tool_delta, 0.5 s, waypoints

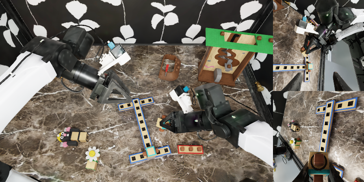R 98 577 228, -71 68 20, 70 65 29, 31. L -32 425 253, 87 45 -22, 10 -59 -80, 55. Camera 712, -1 85 53, 100 1 0

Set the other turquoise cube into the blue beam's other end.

R522444472536533463469 L497517513496493538501
